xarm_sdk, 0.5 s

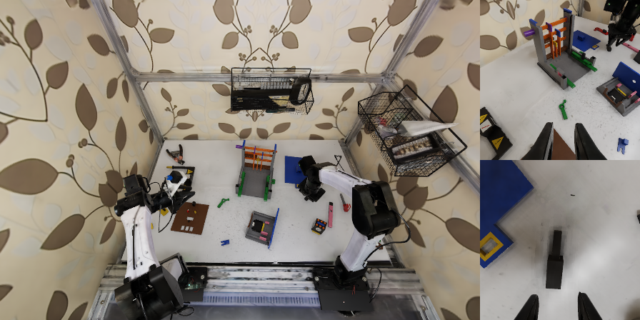R 337 -247 46, 12 -15 -98, -75 -66 1, 34. L 246 265 242, 57 -70 -43, -78 -63 0, 22. Camera -127 70 889, 63 1 -78, 1 -100 -1
right.set_servo_cartesian([337.2, -247.0, 45.5, 179.4, -10.9, -48.6])
right.set_gripper_position(314)
left.set_servo_cartesian([245.8, 264.8, 242.5, -179.7, -64.5, -51.5])
left.set_gripper_position(202)

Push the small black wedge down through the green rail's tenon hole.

right.set_servo_cartesian([346.5, -251.3, 25.5, 180.3, -11.5, -48.8])
right.set_gripper_position(325)
left.set_servo_cartesian([245.9, 264.9, 242.5, -179.8, -64.4, -51.3])
left.set_gripper_position(200)
